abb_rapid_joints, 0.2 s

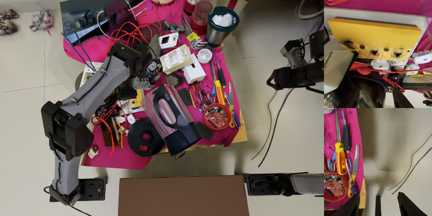R joints 4 95 92 -69 1 -1, 367 -365 189, 29 2 -96, 8 -100 0, 59. L joints -32 133 122 -89 -14 42, 373 209 87, -1 30 -95, -97 -24 -7, 51. Camera 113 63 730, 29 -2 -96, -3 -100 1
T_ROB_R: MoveAbsJ [3.7,95.4,91.7,-68.6,0.5,-1.4], vmax, fine, tool0;
T_ROB_R: g_MoveTo 58.7;
T_ROB_L: MoveAbsJ [-31.9,133.0,122.5,-88.7,-13.6,42.1], vmax, fine, tool0;
T_ROB_L: g_MoveTo 51.0;

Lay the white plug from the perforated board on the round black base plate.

T_ROB_R: g_MoveTo 59.6;
T_ROB_L: MoveAbsJ [-31.7,133.2,122.3,-88.6,-13.5,42.2], vmax, fine, tool0;
T_ROB_L: g_MoveTo 51.8;
